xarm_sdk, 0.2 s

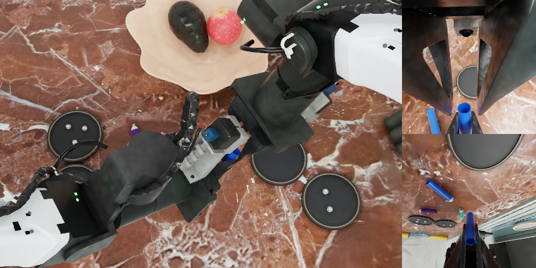R 212 -43 116, -27 42 -87, -85 -52 2, 23. L 201 -26 89, 45 -73 -52, -85 -53 1, 13. Camera 4 2 718, 35 1 -94, 1 -100 -1
right.set_servo_cartesian([211.6, -43.0, 115.8, 178.8, 29.8, -59.3])
right.set_gripper_position(213)
left.set_servo_cartesian([201.4, -26.2, 88.8, 179.0, -58.7, -57.3])
left.set_gripper_position(122)

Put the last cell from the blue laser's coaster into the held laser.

right.set_servo_cartesian([213.2, -43.2, 115.9, 178.9, 29.4, -59.2])
right.set_gripper_position(215)
left.set_gripper_position(60)
